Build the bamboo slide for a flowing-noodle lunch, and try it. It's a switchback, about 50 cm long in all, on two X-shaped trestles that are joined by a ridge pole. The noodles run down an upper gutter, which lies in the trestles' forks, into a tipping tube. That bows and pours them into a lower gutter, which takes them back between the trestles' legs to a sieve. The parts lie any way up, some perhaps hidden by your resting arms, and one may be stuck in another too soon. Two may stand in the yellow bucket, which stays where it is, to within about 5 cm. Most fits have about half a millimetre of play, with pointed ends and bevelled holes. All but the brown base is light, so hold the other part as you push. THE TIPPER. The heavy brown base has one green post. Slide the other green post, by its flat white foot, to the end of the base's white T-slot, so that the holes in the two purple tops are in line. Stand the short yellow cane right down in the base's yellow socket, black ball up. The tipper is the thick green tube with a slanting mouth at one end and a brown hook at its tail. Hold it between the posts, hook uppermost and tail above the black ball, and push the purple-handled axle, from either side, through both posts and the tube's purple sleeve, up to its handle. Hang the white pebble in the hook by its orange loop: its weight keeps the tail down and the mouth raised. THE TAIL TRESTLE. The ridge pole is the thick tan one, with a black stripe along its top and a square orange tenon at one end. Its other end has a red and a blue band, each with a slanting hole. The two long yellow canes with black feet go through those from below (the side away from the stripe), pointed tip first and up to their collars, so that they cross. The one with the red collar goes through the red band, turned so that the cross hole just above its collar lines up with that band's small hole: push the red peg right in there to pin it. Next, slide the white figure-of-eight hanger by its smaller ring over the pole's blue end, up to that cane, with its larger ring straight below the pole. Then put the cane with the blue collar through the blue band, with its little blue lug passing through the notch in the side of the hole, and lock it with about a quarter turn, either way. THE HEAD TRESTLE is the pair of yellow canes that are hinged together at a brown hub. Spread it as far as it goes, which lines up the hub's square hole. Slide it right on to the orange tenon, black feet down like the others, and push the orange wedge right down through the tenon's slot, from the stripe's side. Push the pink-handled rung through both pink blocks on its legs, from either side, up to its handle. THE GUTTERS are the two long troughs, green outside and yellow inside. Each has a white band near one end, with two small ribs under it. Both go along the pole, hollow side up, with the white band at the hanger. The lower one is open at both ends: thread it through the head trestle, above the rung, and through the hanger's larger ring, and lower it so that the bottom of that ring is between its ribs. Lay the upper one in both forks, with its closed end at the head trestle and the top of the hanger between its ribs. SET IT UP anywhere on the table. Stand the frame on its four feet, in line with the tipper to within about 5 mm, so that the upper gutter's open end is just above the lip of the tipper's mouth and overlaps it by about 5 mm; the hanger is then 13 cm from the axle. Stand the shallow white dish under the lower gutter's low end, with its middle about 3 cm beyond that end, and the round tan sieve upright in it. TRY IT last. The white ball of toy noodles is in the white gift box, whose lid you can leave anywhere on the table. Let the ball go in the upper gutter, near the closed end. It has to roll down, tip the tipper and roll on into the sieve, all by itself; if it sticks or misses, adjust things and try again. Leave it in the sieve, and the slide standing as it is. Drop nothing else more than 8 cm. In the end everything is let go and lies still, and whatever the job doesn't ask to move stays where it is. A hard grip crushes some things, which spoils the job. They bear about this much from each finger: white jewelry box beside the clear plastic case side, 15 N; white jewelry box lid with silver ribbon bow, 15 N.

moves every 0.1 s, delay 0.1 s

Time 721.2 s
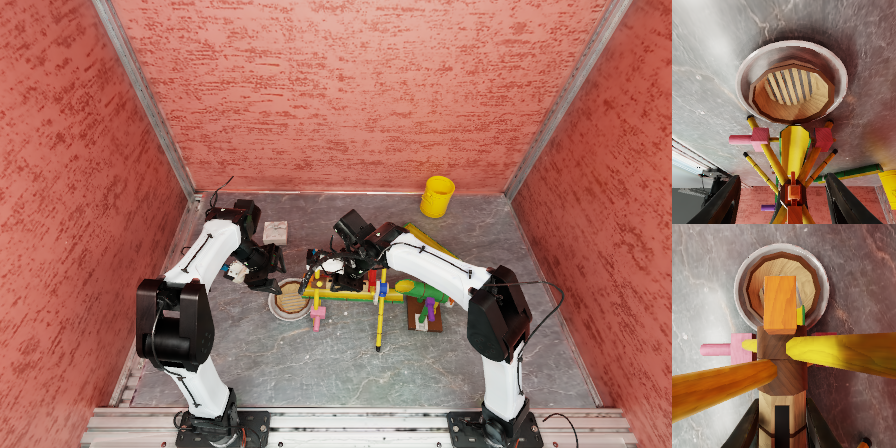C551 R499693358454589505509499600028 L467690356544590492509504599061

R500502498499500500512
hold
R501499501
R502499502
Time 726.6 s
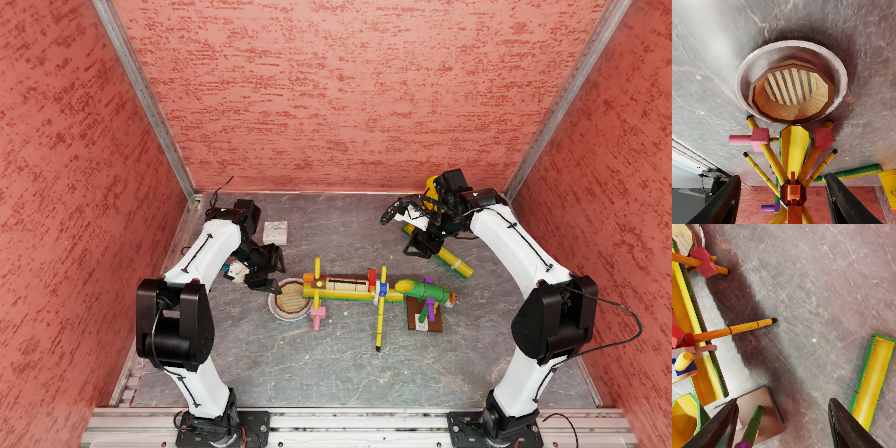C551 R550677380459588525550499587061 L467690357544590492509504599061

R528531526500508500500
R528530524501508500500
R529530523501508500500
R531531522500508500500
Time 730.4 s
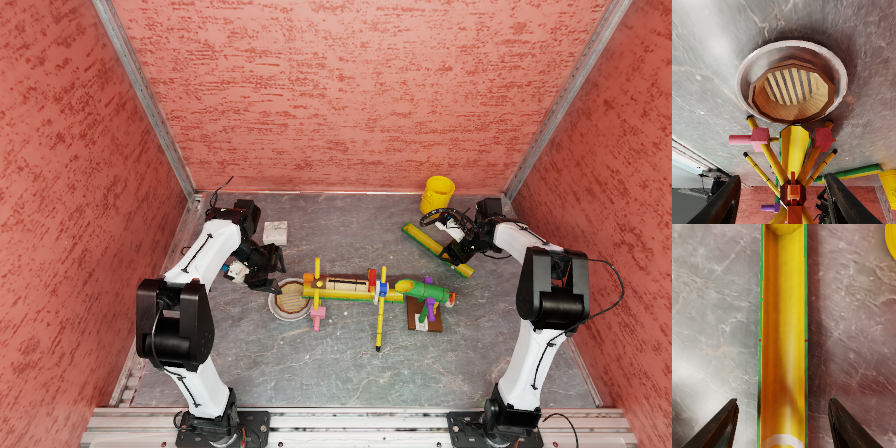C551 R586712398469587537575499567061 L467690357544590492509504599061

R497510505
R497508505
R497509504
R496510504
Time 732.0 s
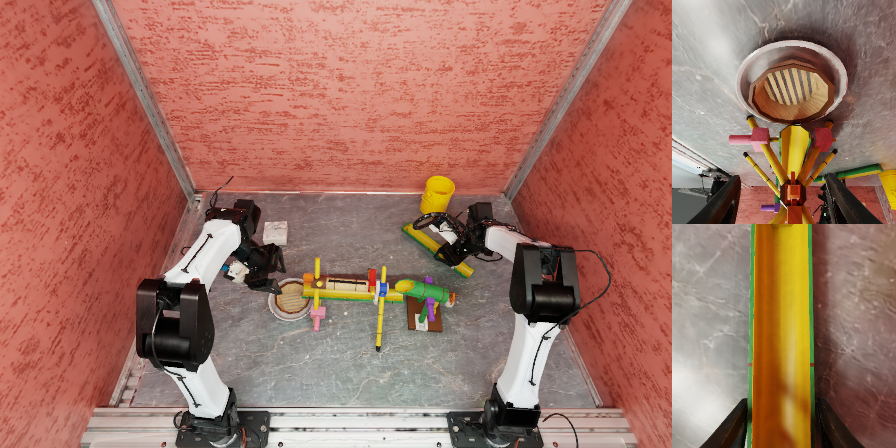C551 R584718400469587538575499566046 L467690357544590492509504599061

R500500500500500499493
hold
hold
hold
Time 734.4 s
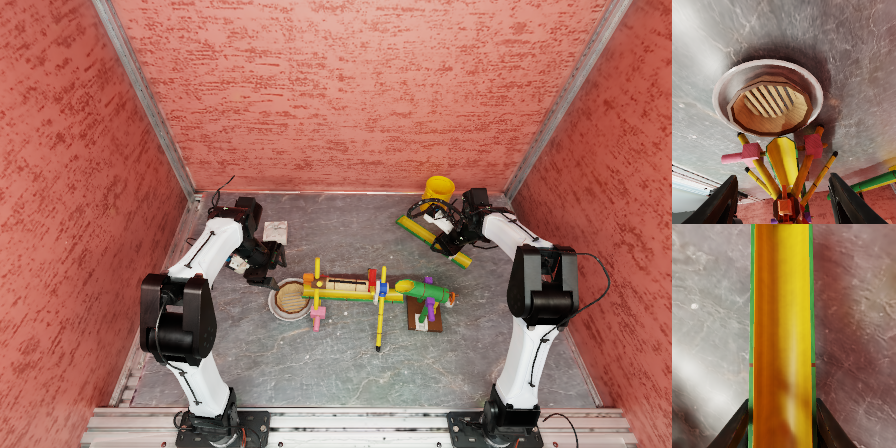C551 R578706400468589534572500569040 L465693362540592497522493597065

R475445494504493503490 L495505518510511506506
R474443491504492503490 L495505519511512506506
R475443489504492503490 L495505519511512507500
R473444486504492503490 L495505520512512507500
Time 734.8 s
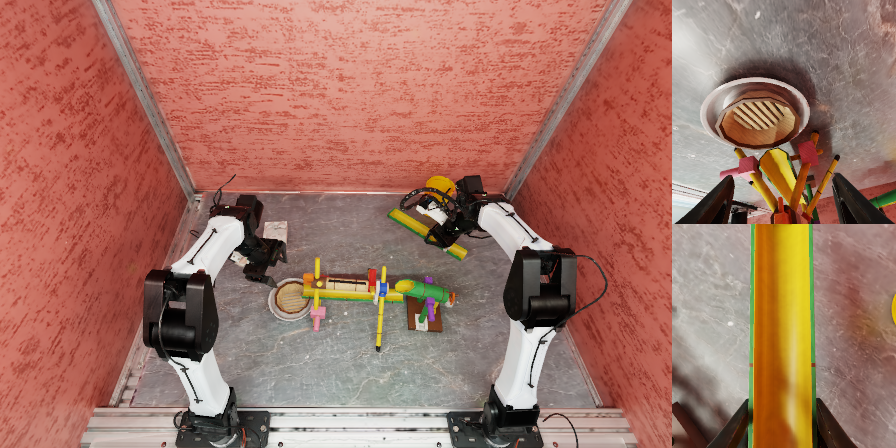C551 R570694400466588532567499574040 L464695366536593501533487593070

R472445482504491504490 L495505522512513507500
R472447481504491504490 L495505522512512507500
R470449480504490504490 L495505522512513507506
R468450478504489504490 L494505522512513508506
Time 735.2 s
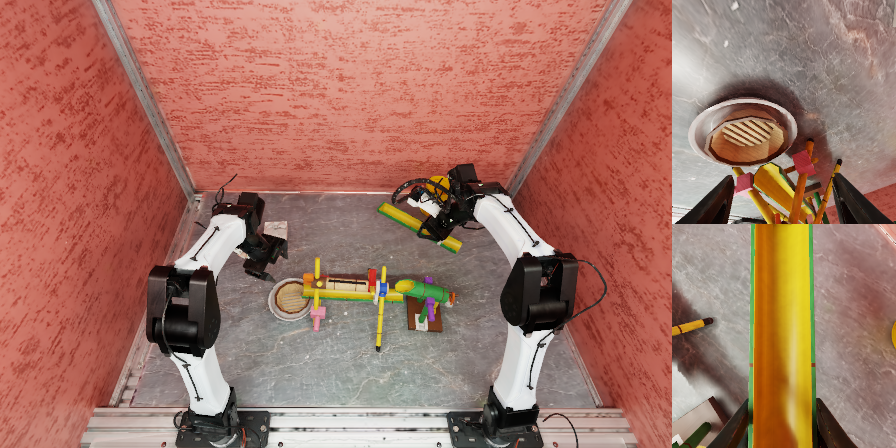C551 R562685397464588530563499578040 L463696370533594505542481589072

R469452478504489505490 L495504522512512508500
R467454475504488505490 L495503523512512508500
R466456474504488505490 L495503523512513508500
R466458474504488505490 L495503523512513508500
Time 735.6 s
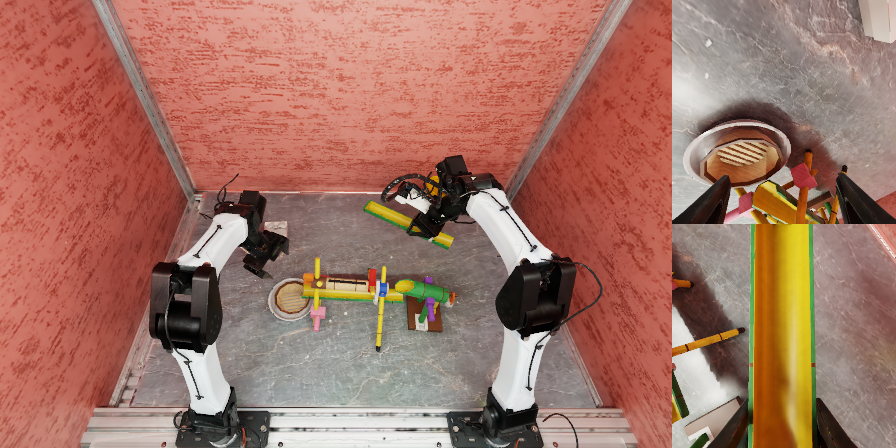C551 R552676393461588527555499584040 L461698374528595509553476582076

R465458472504488506490 L495503523512513509506
R466459471504487506490 L495503523512512509506
R467460470504487506490 L495502524512512509500
R468459468504487506490 L495502524512512509500
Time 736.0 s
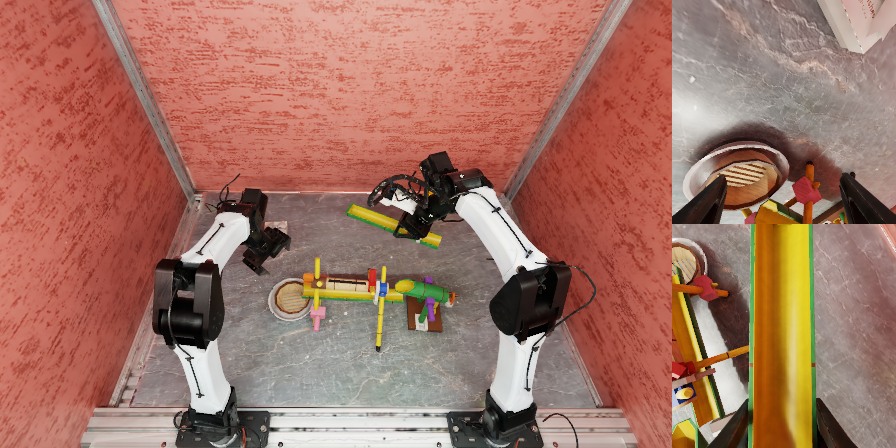C551 R539670386456587522544500590040 L460700379524596515564473572081

R468459466504487507490 L494502525512512509500
R470460466504487507490 L495501524511512509500
R471460464504487507490 L495501525511512510506
R471460463504487507490 L495501526512513510506
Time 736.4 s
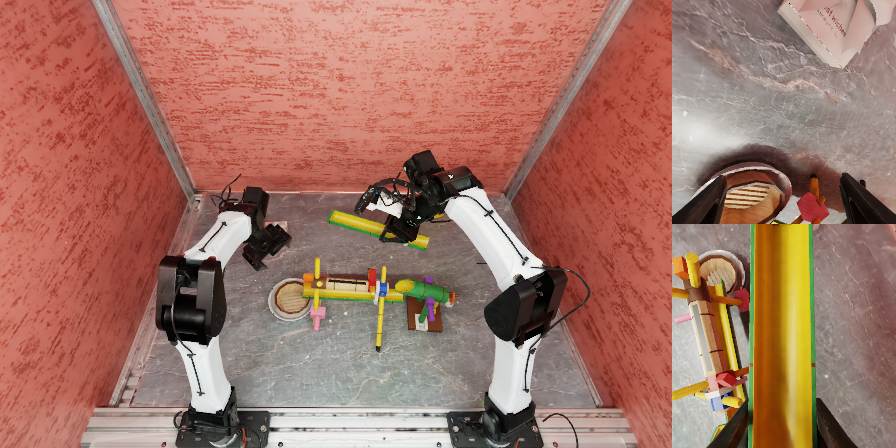C551 R530665378453587517535500594040 L458701383520596519572473564082

R473462463504487507490 L495501525512512510500
R473464461504487507490 L494501526512513510500
R474466460504486507490 L494500529513514511500
R481470467503489507490 L495499526512512510500
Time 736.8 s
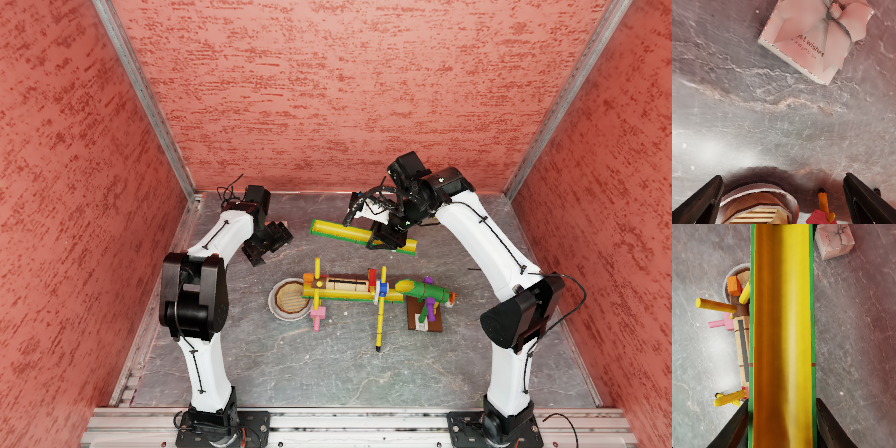C551 R520660369450586512523500597040 L457703388516596524580474553086

R483480472503490507490 L495499528512513511506
R485491476503491507490 L494499529513514513506
R489508480503492506490 L494499532513515514506
R490519486504493507490 L494499532513515514500
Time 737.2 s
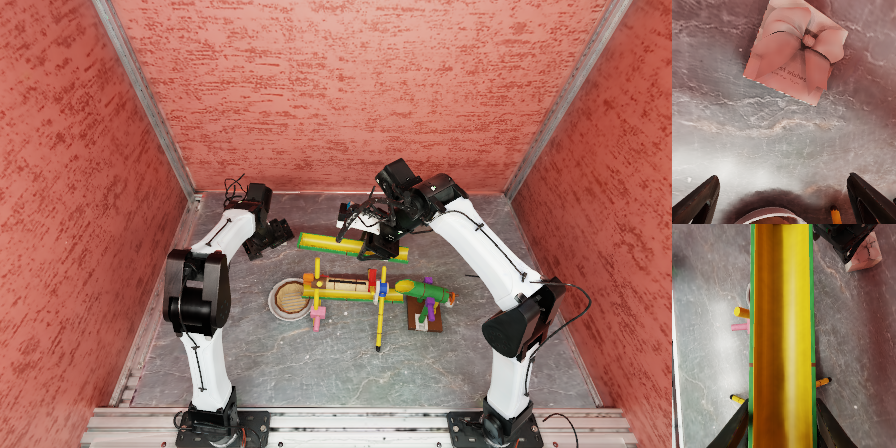C551 R514660361449586506515502599040 L455704394511595530588477541092

R492513495505495508490 L495497527512512512500
R493509501507497509490 L495496526512511511500
R492503503509497510490 L495496525511510511500
R494503500508497510490 L496497525510510511500
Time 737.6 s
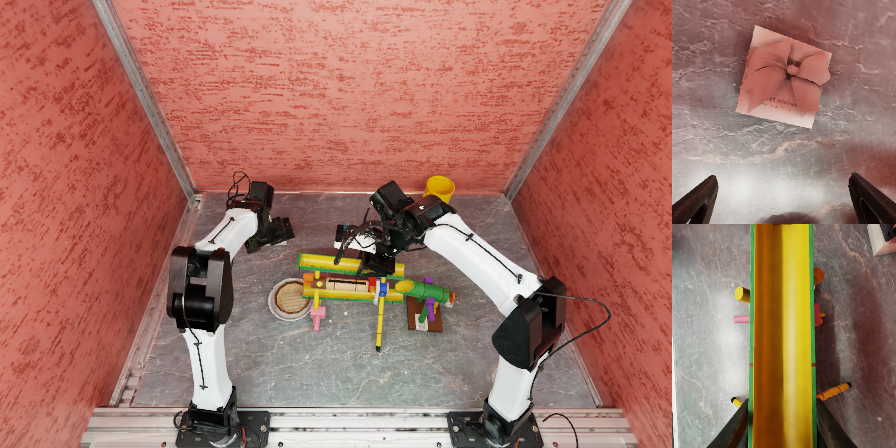C551 R514673357450587503513504599040 L454704399506593535594483529094

R493494501507497509490 L497497521509507509500
R493492502507497509490 L497496522509508509500
R493491502506497509490 L496495522510508509500
R495495499505497507490 L496495524510508510500
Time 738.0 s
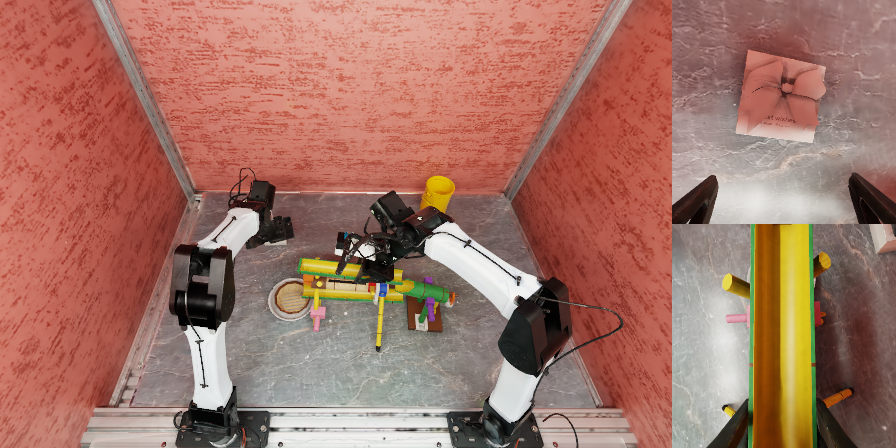C551 R514678358448586505512502599040 L453705402503592539597488521094

R496492498504497507490 L497496521509507509500
R496490499505497507490 L497495521509506508500
R497490499505498506490 L497494521509507508500
R498491500504498506490 L497494522509507509500
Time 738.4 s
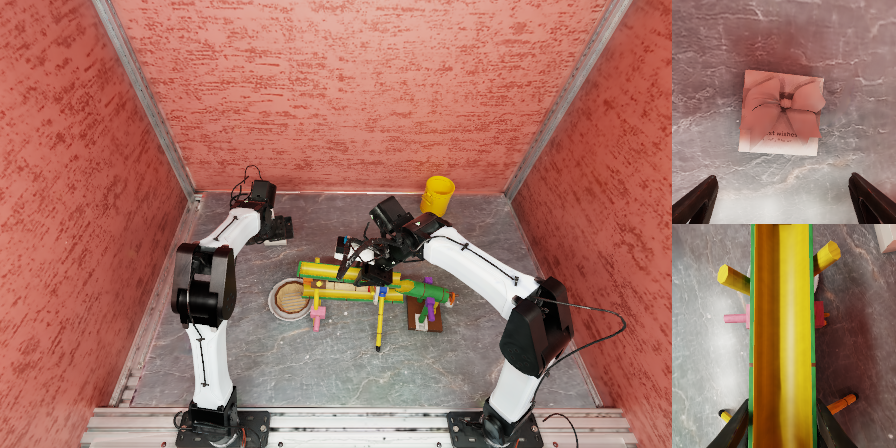C551 R513681357447585505511501599040 L451706405500591542599494514094

R498492500504498506490 L497494523509507509500
R499492500504499505490 L497494521509506508500
R500491501504499505490 L498494518508504506500
R500490501504499504490 L499494515507502505500
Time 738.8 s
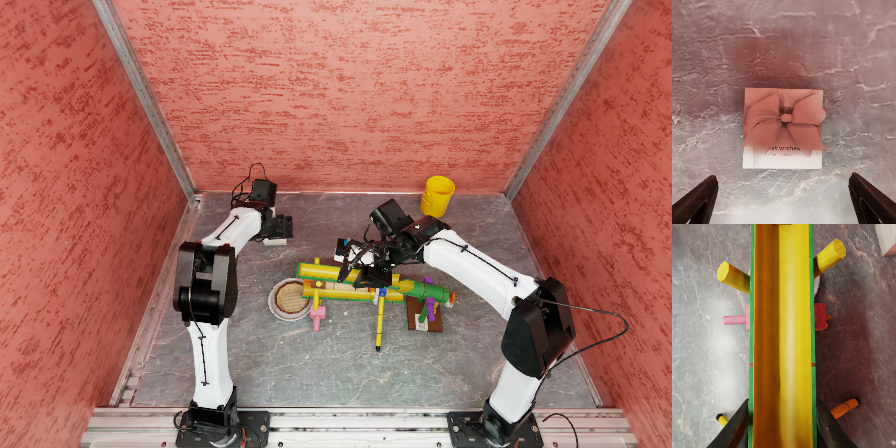C551 R513682357446584505511501599040 L450706408498589545600499508094

R500489500503499504490 L500495513506501504500
R500489500503499504490 L500495512505501503500
R500489500503499504490 L500495512505501503500
R500489500503499504490 L500495512505501502500
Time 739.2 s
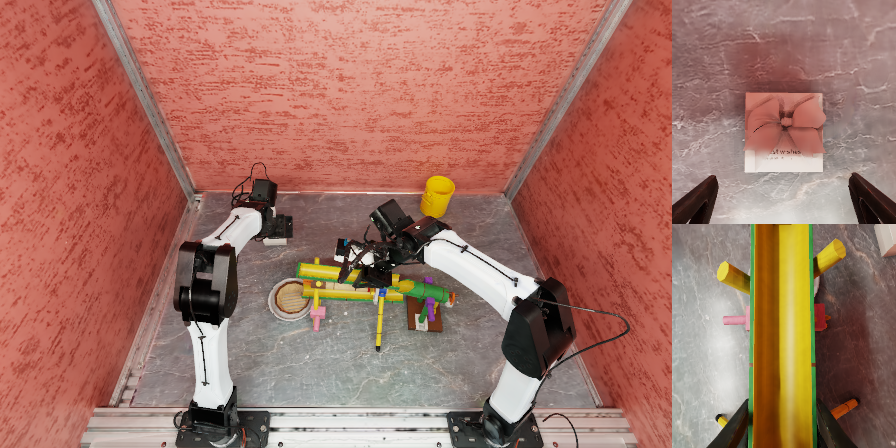C551 R513682357446584505511501599040 L450705409497589546600501506094

R500489500503499503490 L500495510505500502500
R500490500502499503490 L501496507503500501500
R499492500502499503490 L500498504
R499496500 L500499502
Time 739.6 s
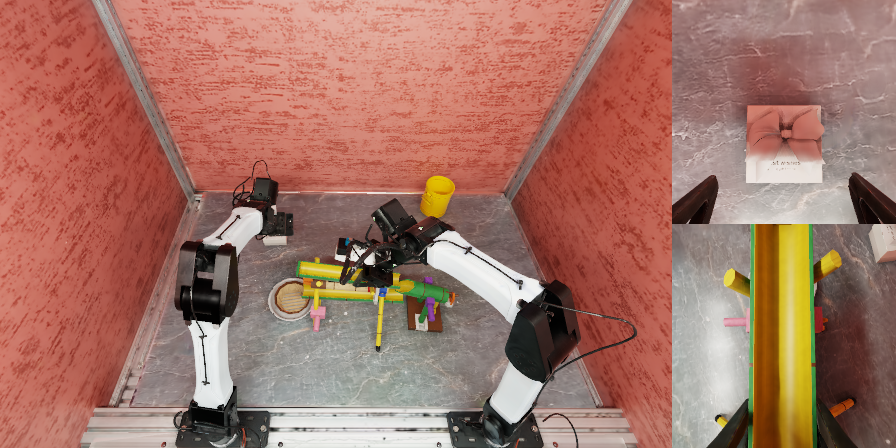C551 R513680357444583507510498599040 L450704412495587550600502506094

hold
hold
hold
hold
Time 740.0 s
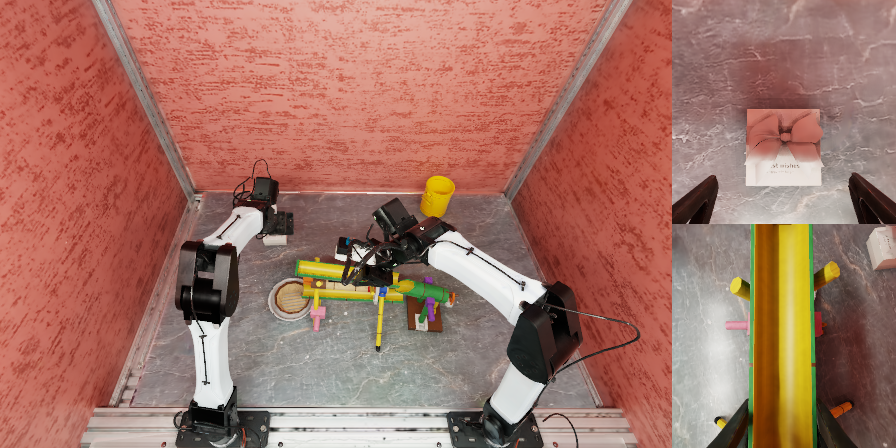C551 R512679357443582507509498600040 L450704412495586550600502506094

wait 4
R501504501
R502506502
R502506502
R501506502
R499506501
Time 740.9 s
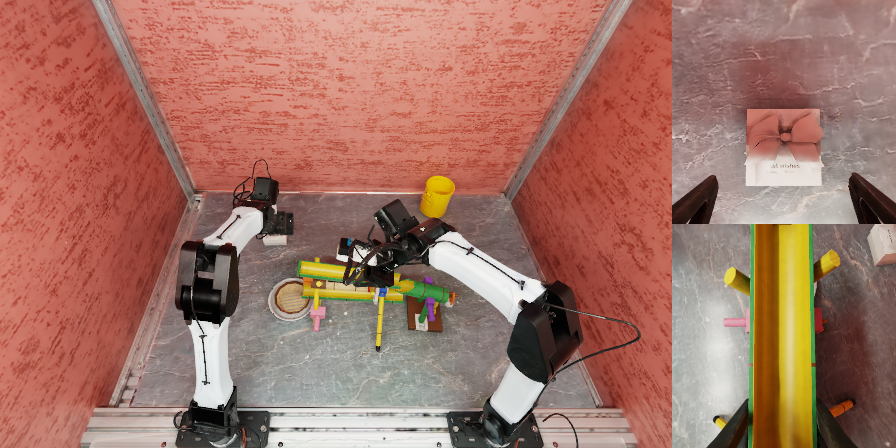C551 R513681357443582507510498599040 L450704412495586550600502506094

R499505501
R499503501
hold
hold
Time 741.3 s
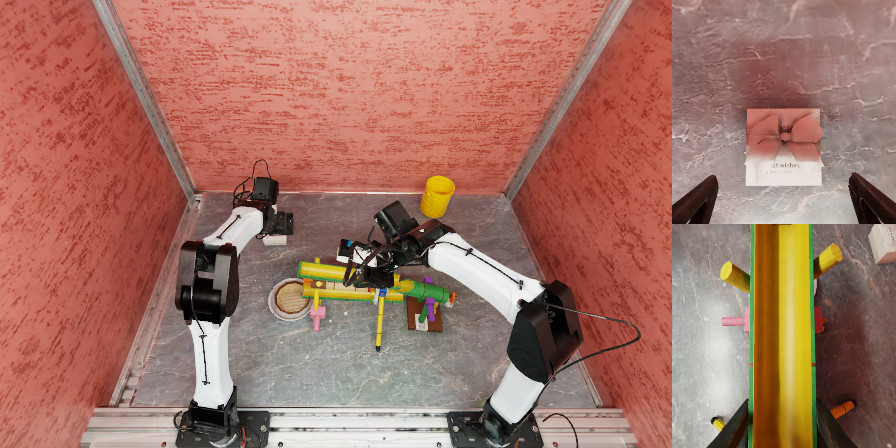C551 R513682357443582507510498599040 L450704412495587550600502506094

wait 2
R499503499
R498505499
R498504499
R498503499
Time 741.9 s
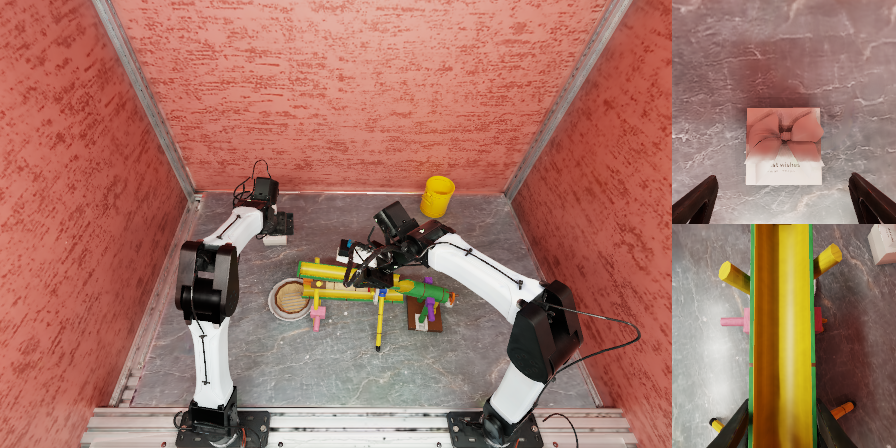C551 R513682357442581507510498599040 L450704412495587550600502506094

R498502499
R498502499
R499502498
R499502498
R499502499
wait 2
R501501501499500499515
R501501501499501499515
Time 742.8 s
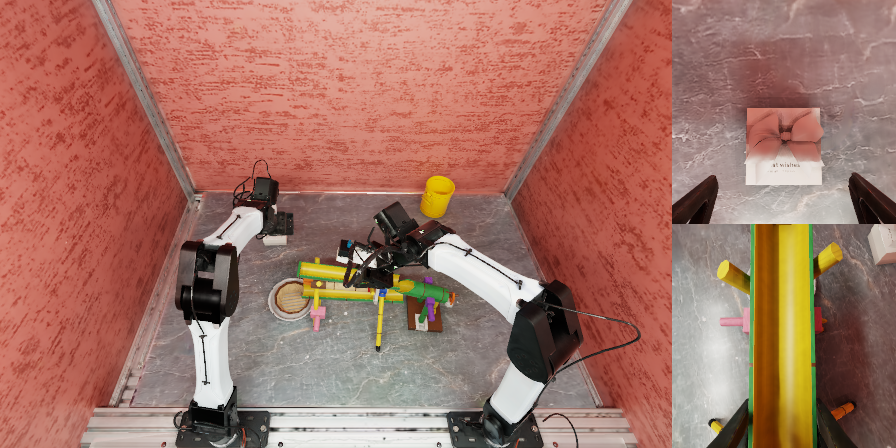C551 R513682357442581508510498599040 L450704412495587550600502506094

R501501501499501499514
R501501501
R507493501
R513485500
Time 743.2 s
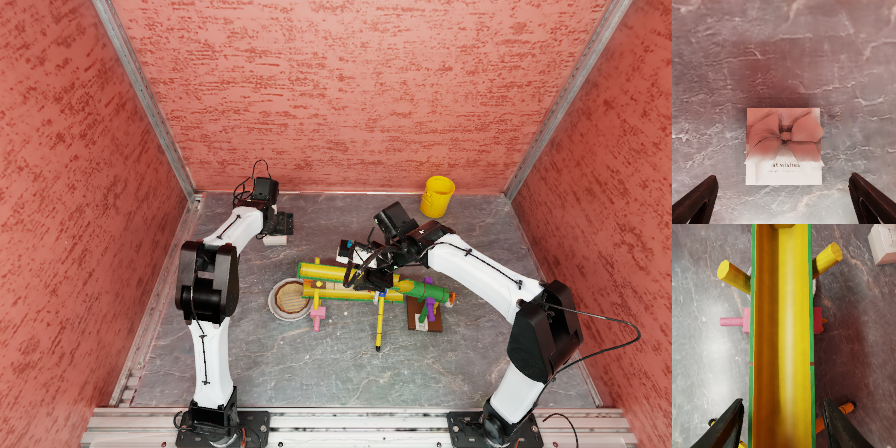C551 R513682357442581508510498599053 L450704412495587550600502506094

R517477498
R520471498
R525468495
R529467492
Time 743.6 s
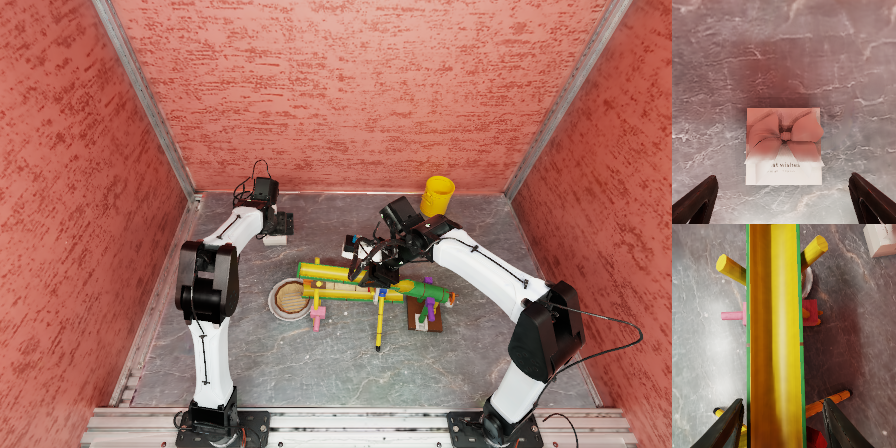C551 R517679358444582507512500599053 L450704412495587550600502506094

R537470490
R542473489502497500500
R531481490501497500500
R529483489501497499500
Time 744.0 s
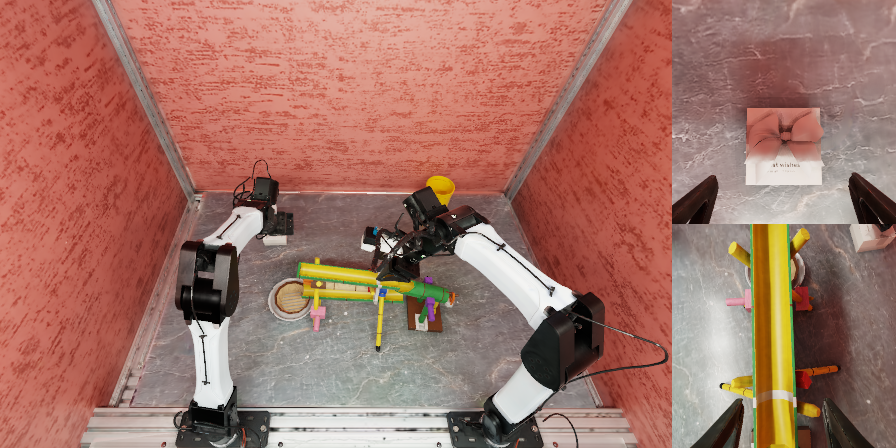C551 R528672358443582509513498599053 L450704412495587550600502506094

R527486489500496500500
R528485489500497500500
R521485491
R516484490501497501500
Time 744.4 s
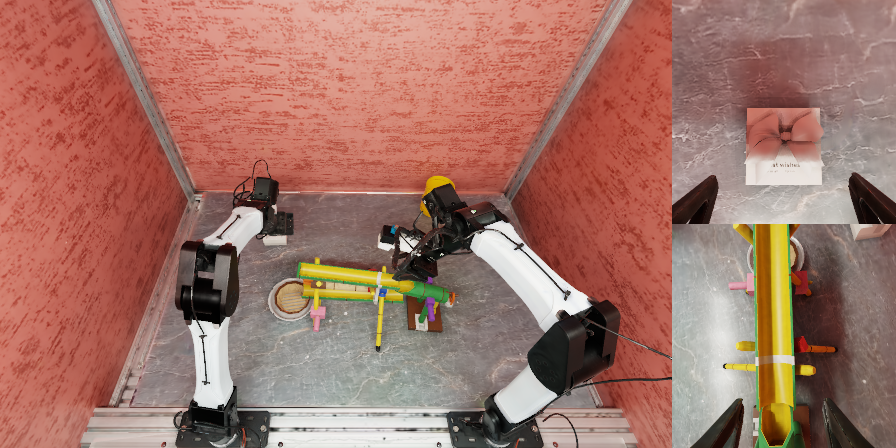C551 R537670357444583508513499599053 L450704412495587550600502506094

R514484490501496501500
R515485491501497501500
R514486492
R512487491
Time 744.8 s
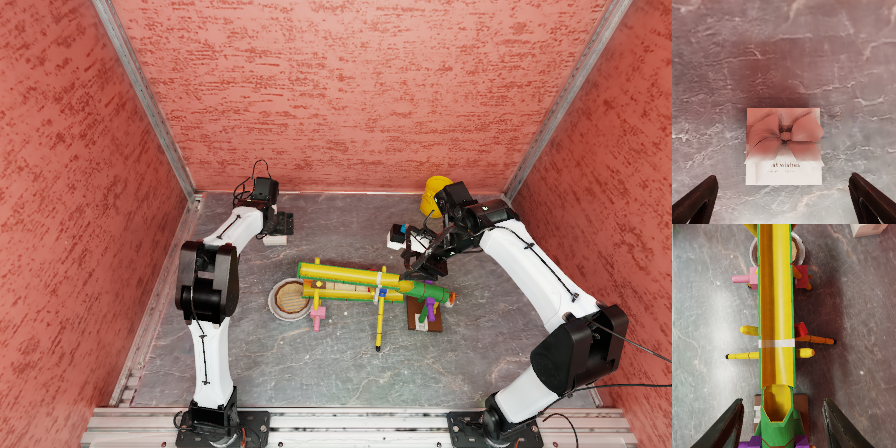C551 R541668356444582507512499599053 L450704412495587550600502506094

R510487492
R510487492
R510487492
R509488492
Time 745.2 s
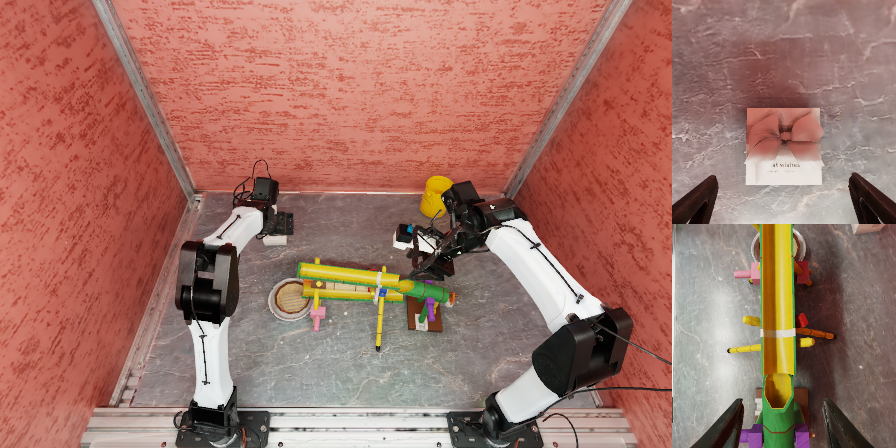C551 R544667356444582507511499599053 L450704412495587550600502506094

R506488493
R503489493
R502490494
R502490494
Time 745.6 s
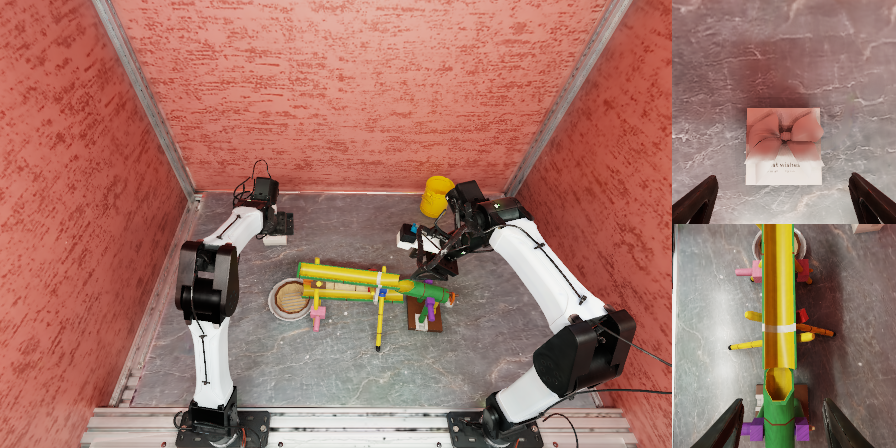C551 R545666356444582507511499599053 L450704412495587550600502506094

R502490494
R501491495
R501495496
R500499498
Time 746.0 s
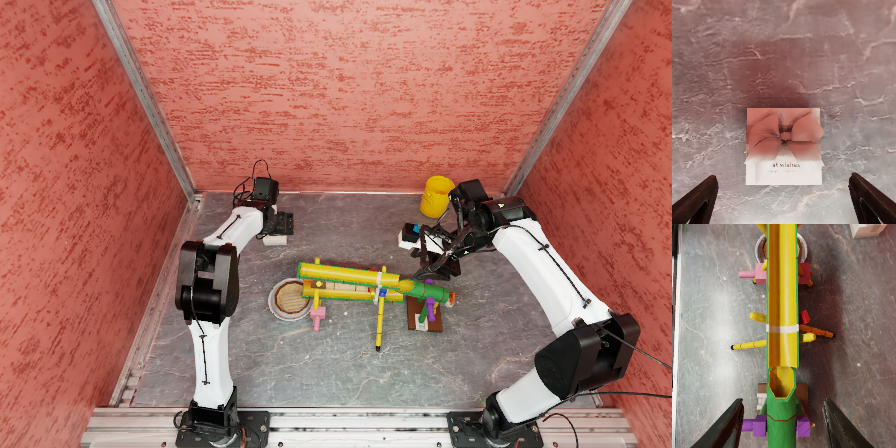C551 R545664354443582508510498599053 L450704412495587550600502506094

hold
hold
R500502501
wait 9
L499508504
L498517508
L498516508
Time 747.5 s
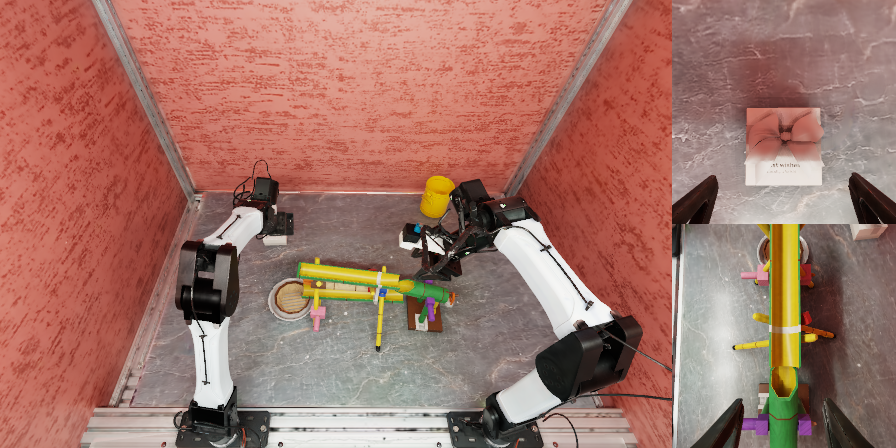C551 R545664354443582507510498600053 L450705412495587549600502506094

L499517510
L499513511
L498511513503500499500
L498507511503500499500
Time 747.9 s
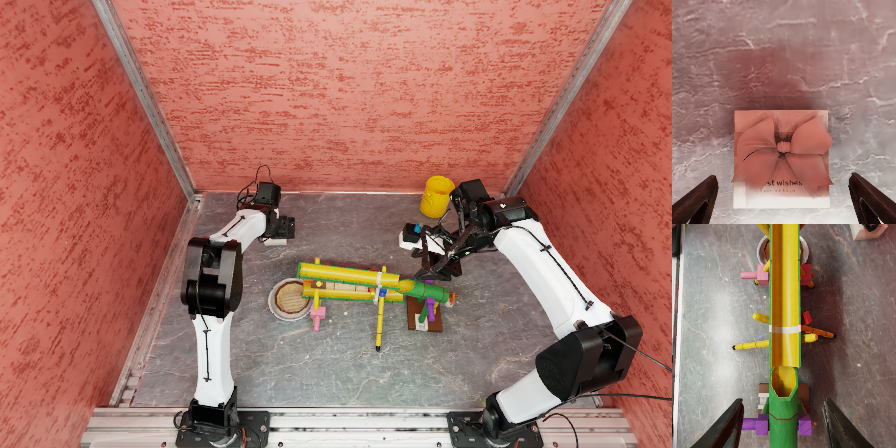C551 R545664354443582507510498600053 L451712414495588548600502505094

L497506510
L497504510
L497505510
L497506509
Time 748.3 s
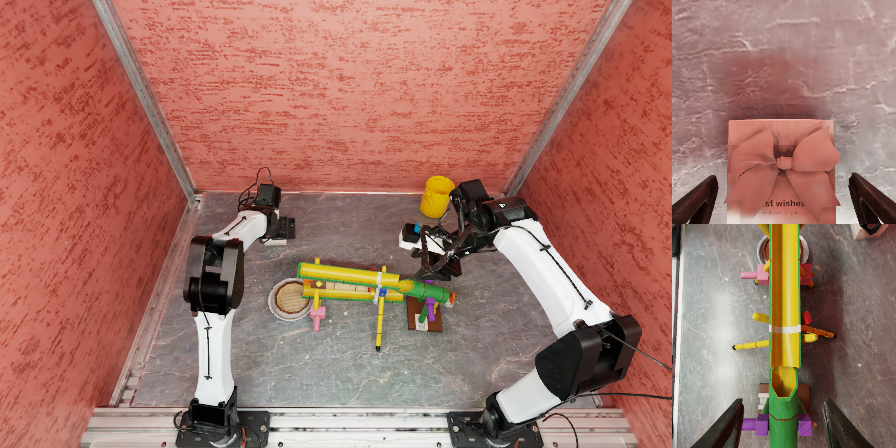C551 R545664354443582507510498600053 L451714415496587548600502506094

L497507508
L497507508
L497504507
L497501506
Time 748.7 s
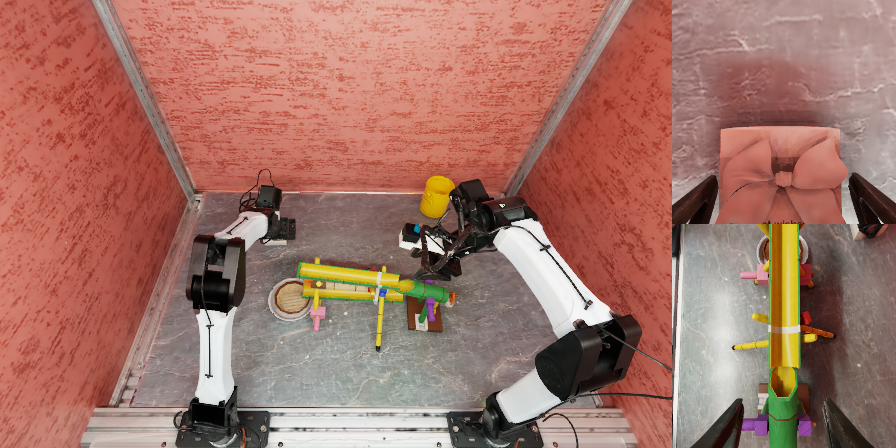C551 R545664354443582507510498600053 L451717417496587548600502506094

L497499505
L497498505502500501495
L497499504502500501495
L498500502501500501495
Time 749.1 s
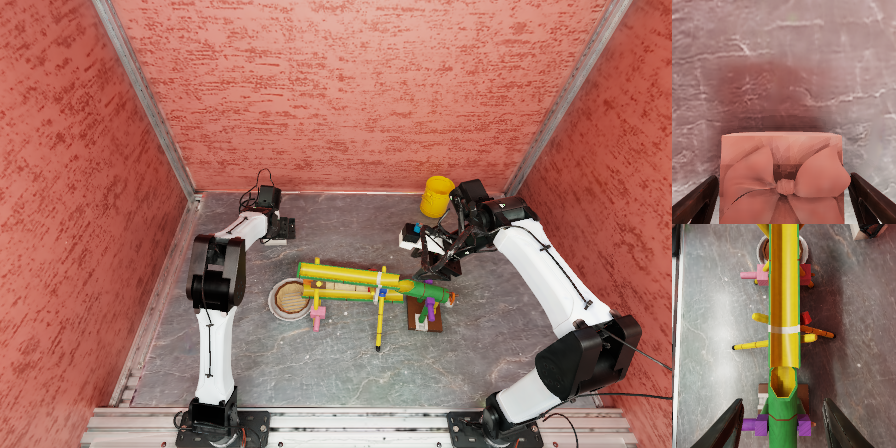C551 R545664354443582507510498600053 L450717418496587550600502506091

L499501501500500500495
L500502499499500500495
L500502499499500500495
L500501499500500500495
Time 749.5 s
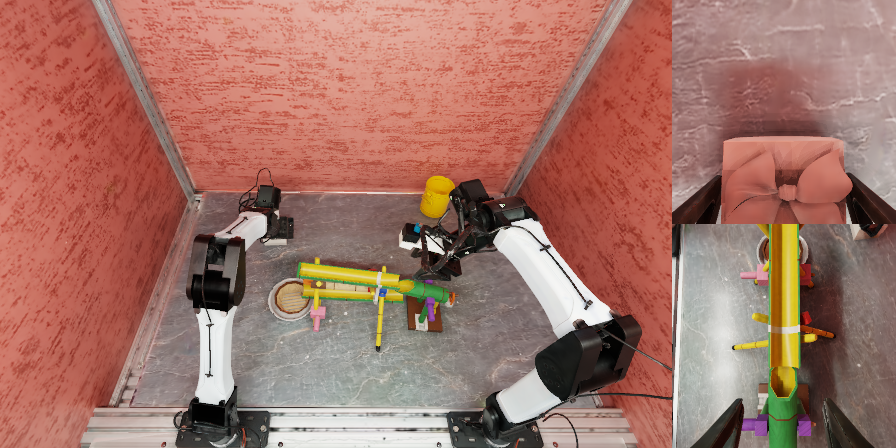C551 R545664354443582507510498600053 L450717418496586550600502506085

L500500499500500500495
hold
hold
hold
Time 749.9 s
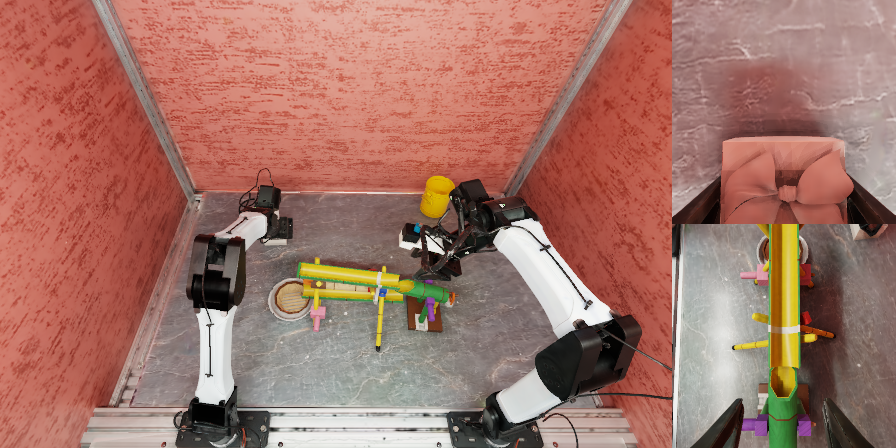C551 R545664354443582507510498600053 L450717418496586550600502506080

hold
L500500499500500500495
L500500499500500500495
hold
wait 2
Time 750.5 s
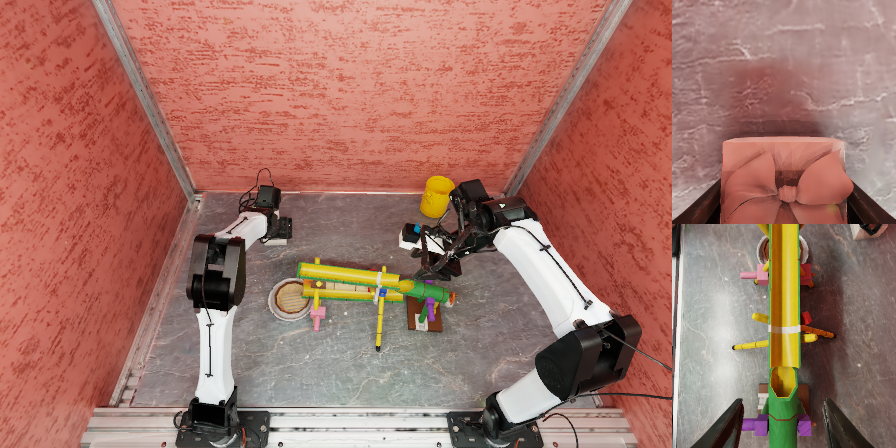C551 R545664354443582507510498600053 L450717418496586550600502506076

hold
hold
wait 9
L500498500500500500495
L500499500500500500495
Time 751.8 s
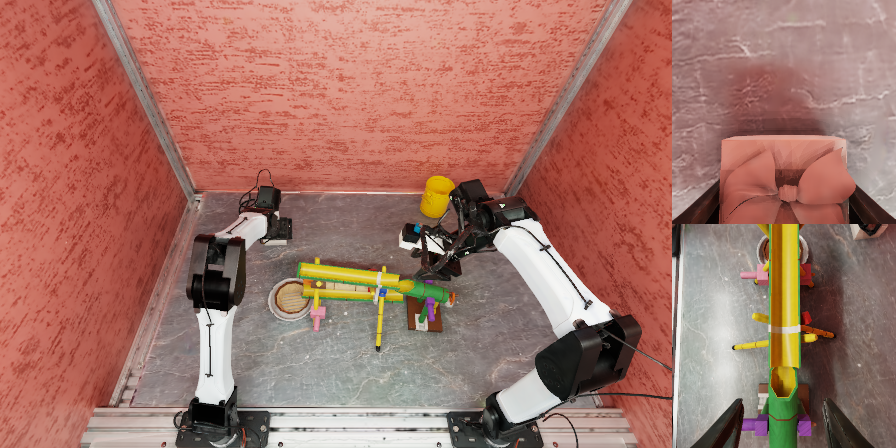C551 R545664354443582507510498600053 L450718418496587550600502506075

L500499500500500500495
L500498500500500500495
L500499500500500500495
L500499500500500500509
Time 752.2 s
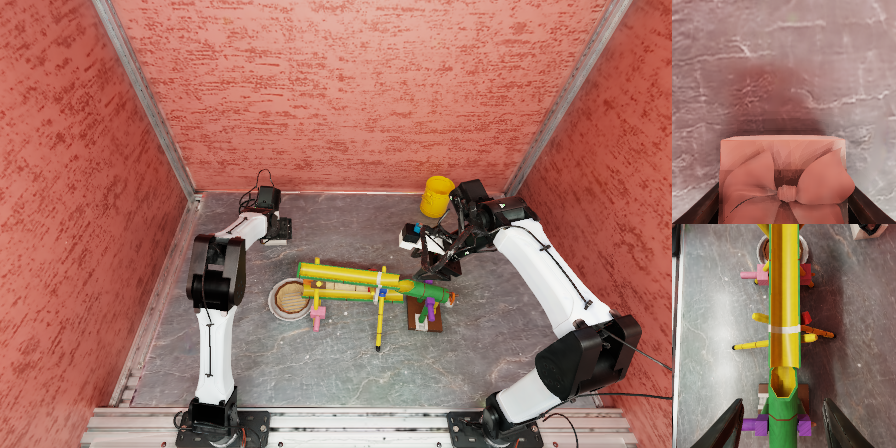C551 R545664354443582507510498600053 L450718418496587550600502506073

hold
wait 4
L500491500
L500484500
L500476500
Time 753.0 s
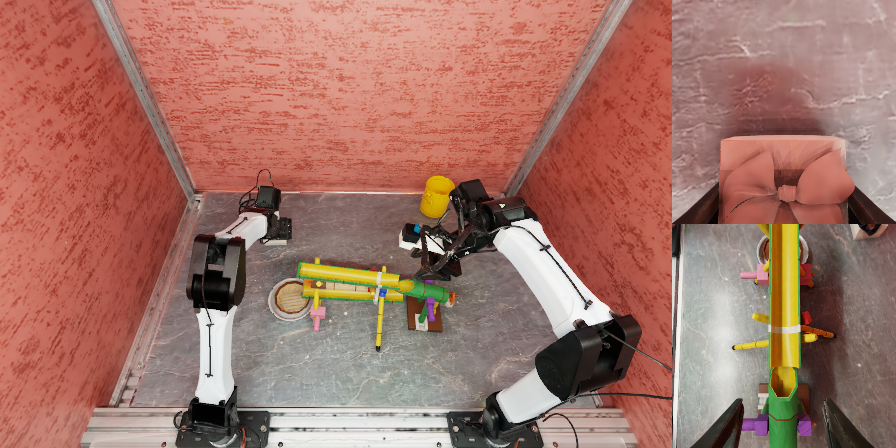C551 R545664354443582507510498600053 L450718418496587550600502506073

L500468501
L499462502
L497458503
L483462503502502500500
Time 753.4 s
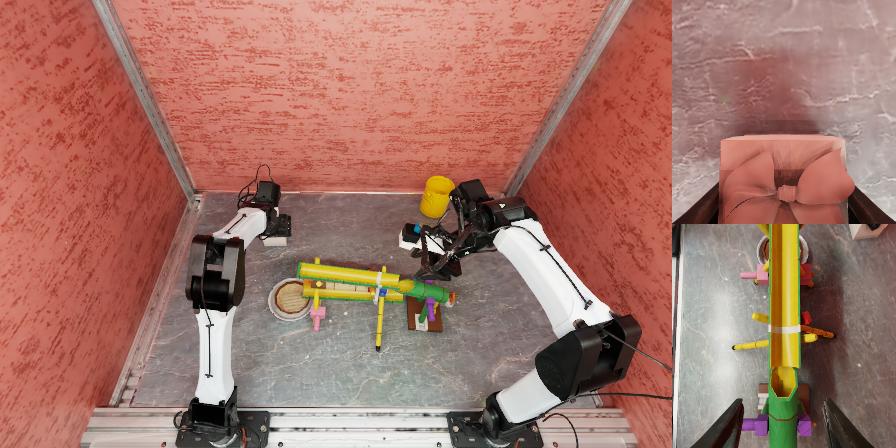C551 R545664354443582507510498600053 L450713418495588548600502506073

L469467503501504500500
L470477502500504500500
L466486500500504500500
L468491499501506500500
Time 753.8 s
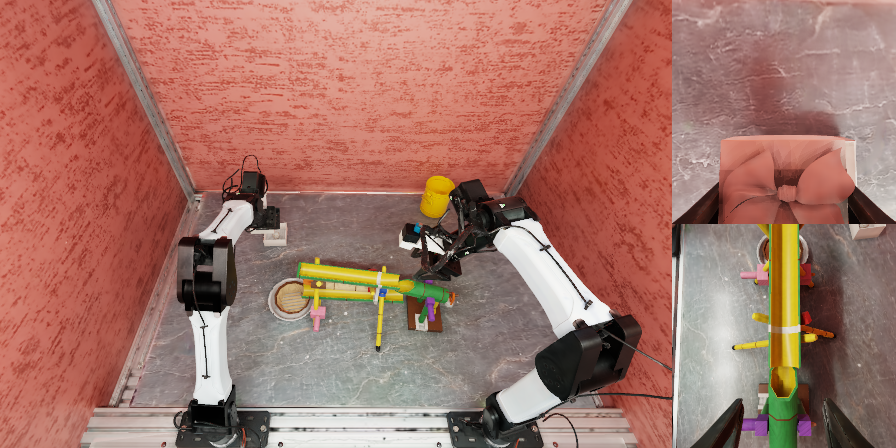C551 R545664354443582507510498600053 L440706419496588548600502505073

L465494500501508500500
L476493500502507500500
L474500499502506500500
L474507498502506500500
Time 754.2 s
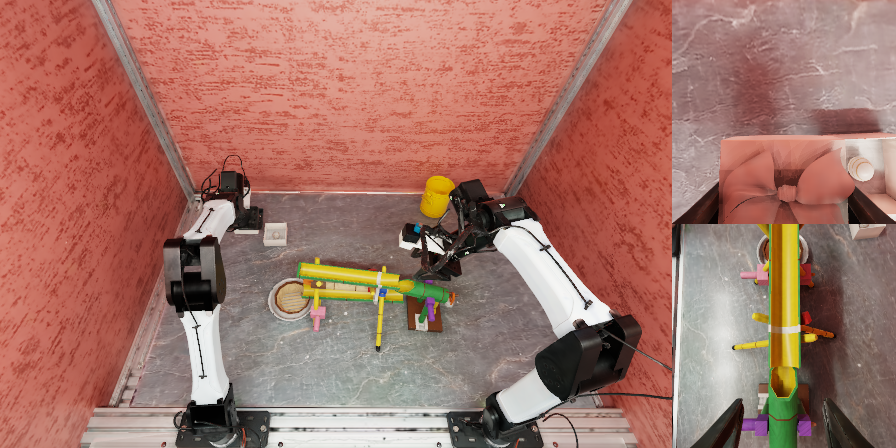C551 R545664354443582507510498600053 L427706418497588548600502502073

L470513498502507500500
L477509500503506500500
L478512501503505500500
L484515502503505500500
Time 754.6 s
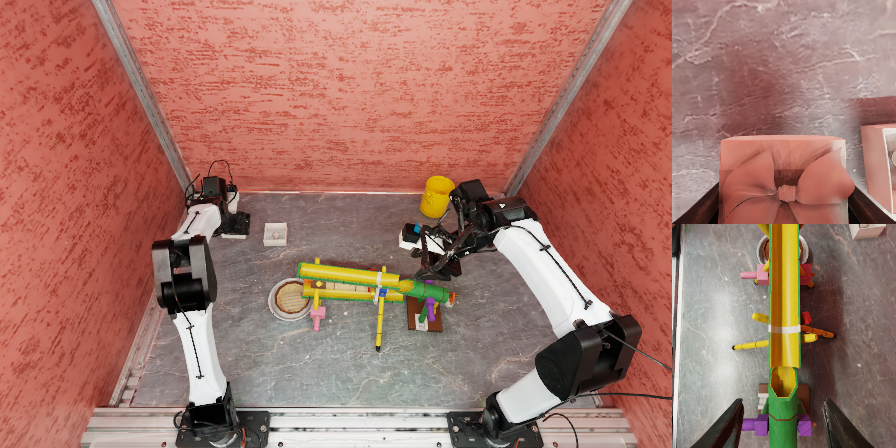C551 R545664354443582507510498600053 L419710416499588548600502498073

L487519501502505500500
L490519501502505499500
L493517502502504499500
L496519502
